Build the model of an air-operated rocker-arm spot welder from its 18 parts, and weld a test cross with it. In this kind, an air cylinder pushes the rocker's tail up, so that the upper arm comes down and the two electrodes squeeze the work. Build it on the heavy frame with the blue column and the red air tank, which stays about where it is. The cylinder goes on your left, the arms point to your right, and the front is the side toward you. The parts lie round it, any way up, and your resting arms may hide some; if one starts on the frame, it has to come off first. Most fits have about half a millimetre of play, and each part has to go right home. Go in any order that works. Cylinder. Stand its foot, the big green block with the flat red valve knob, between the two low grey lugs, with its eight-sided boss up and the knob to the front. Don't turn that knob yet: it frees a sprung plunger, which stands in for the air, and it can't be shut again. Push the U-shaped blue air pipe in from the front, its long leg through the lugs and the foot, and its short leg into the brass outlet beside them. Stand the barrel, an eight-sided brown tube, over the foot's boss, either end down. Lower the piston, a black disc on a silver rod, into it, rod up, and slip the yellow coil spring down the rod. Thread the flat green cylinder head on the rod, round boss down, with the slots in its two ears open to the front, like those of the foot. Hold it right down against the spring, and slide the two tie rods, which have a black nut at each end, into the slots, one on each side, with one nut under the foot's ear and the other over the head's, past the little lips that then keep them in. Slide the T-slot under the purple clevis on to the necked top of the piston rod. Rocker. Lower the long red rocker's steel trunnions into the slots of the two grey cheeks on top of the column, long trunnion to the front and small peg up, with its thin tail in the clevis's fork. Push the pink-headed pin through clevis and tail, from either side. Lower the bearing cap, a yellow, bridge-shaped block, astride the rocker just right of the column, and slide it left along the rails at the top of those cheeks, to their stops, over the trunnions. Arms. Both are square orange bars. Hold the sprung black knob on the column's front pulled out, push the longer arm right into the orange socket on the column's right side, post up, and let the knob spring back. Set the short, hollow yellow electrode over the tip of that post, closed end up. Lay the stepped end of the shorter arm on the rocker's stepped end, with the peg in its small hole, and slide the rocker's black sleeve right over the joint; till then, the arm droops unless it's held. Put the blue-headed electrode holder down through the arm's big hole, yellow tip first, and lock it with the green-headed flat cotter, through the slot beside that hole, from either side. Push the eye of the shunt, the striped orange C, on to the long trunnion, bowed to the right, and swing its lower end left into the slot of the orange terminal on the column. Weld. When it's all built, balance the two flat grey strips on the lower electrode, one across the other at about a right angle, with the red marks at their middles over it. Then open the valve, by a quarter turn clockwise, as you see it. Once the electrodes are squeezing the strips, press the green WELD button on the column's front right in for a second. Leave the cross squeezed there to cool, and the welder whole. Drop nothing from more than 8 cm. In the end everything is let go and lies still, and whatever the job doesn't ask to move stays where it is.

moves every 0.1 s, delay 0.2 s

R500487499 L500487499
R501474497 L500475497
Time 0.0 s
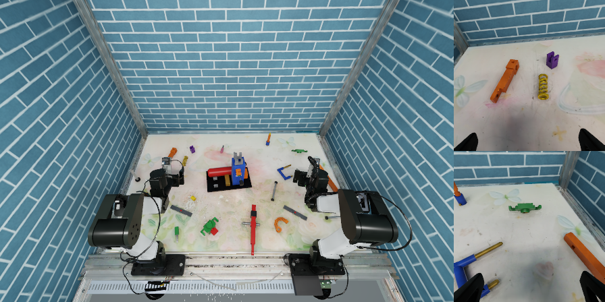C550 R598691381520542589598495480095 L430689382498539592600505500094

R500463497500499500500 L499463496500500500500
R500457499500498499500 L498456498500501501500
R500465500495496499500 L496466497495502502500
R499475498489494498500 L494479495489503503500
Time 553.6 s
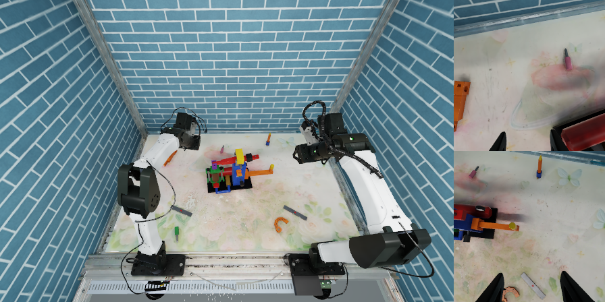C550 R574641365484582555597504523054 L459672409511581557599498483040

R517514488506492500500 L530520522503496501500
R512515490504494501500 L530521520504496501500
R509515491502496501500 L530521519504496501500
R510516491501498502500 L531522517504496501500
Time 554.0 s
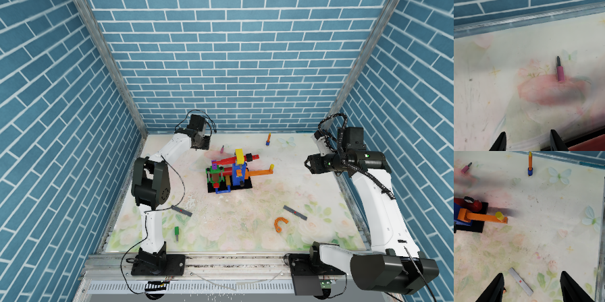C550 R582644359485579559597501524054 L468678414511581557599498484040

R510516490500499502500 L532521517504496501500
R510516490500500502500 L529520515503496501500
R506513494 L521514512503497501500
R501510500500497503500 L514513509502497501500
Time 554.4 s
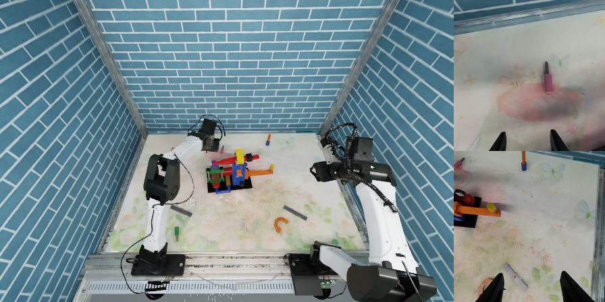C550 R587647354488578561598499521054 L479687418511581558599498485040

R498508504499496503500 L510512507502498501500
R496508505499496503500 L510512507502499502500
R496508505499496503500 L510513505
R496508505499497503500 L510512504500500502500
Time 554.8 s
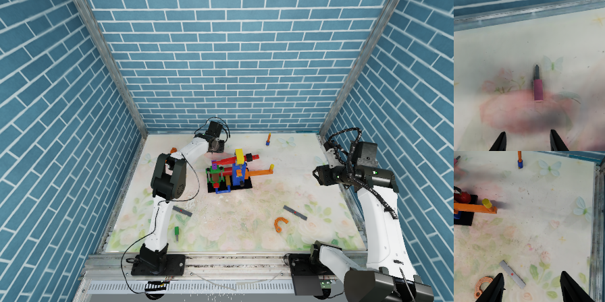C550 R589648352489578562598498520054 L484692420511581558599498485040

R496508505499497503500 L508509503
R497507504499497503500 L507507504
R498505503499498502500 L506508501
R499502502 L507509502500500502500
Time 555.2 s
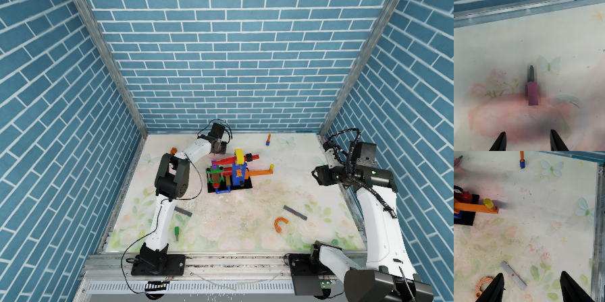C550 R588649352487578561598499522054 L486695421511581558599498484040

L507509501
L505507502
L503505500
L503503501
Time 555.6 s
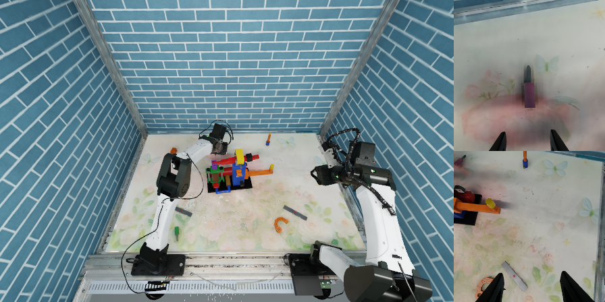C550 R588650353485578561597501523054 L488697422511581557599498484040

L503502501
L503502501
L502502501
L502502500
hold
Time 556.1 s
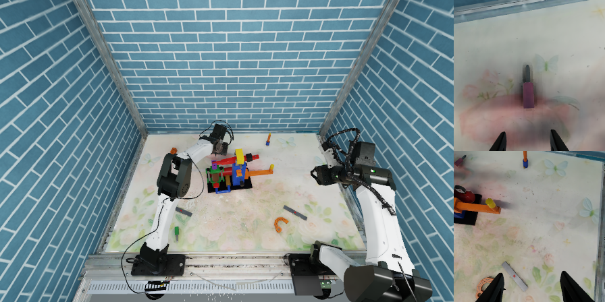C550 R588650353485578561597501523054 L488698422511581557599498483040

hold
hold
hold
hold
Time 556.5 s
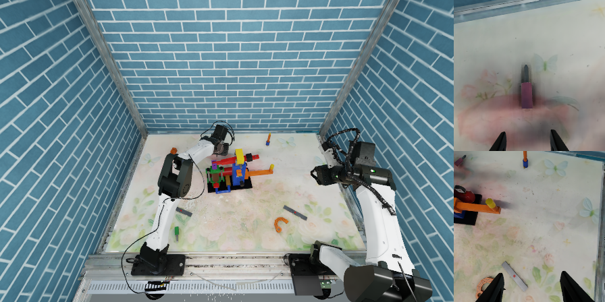C550 R588650353485578561597501523054 L489698422510581558599500484040

hold
L499507506
L498514512
L499520516500499500500
L499522514
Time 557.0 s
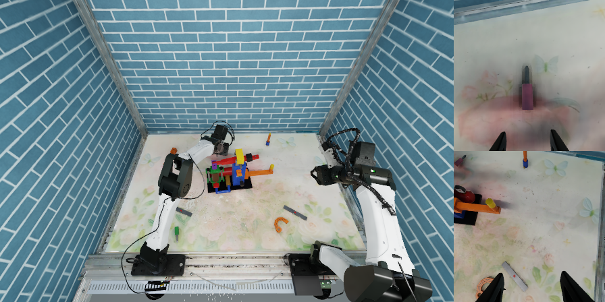C550 R588650353485578561597501523054 L489699423510581558599500484040

L497515510
L496509510
L496505511
L497505511
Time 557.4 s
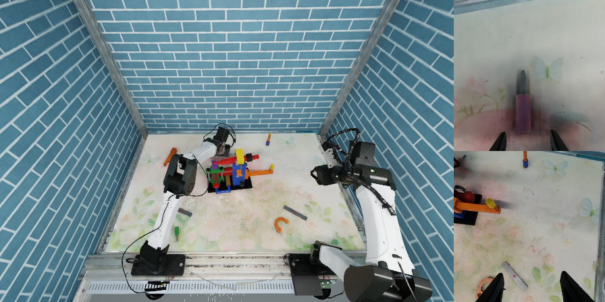C550 R588650353485578561597501523054 L490706426509582557599500484040

L496505507
L496507505
L496506505
L496506507
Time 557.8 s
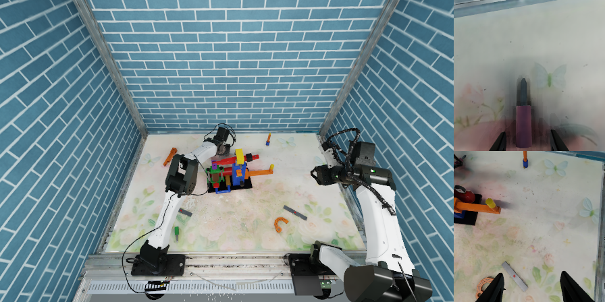C550 R588650353485578561597501523054 L491708428509581558599500485040

L495505505
L495505505
L495505504
L496503504
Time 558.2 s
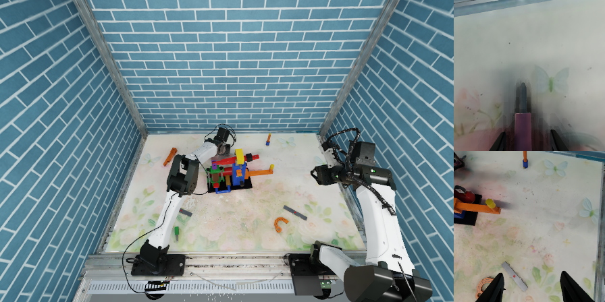C550 R588650353485578561597501523054 L491710430509581558599500485040

L495503502
L495502501
L495501501
L495501501
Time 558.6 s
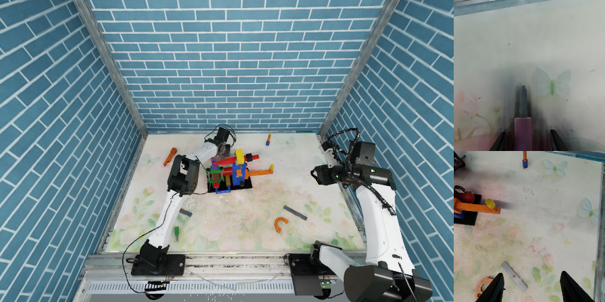C550 R588650353485578561597501523054 L491710431509581559599499485040

L495501501
L496501500
L498502499
L500502498
L501502497
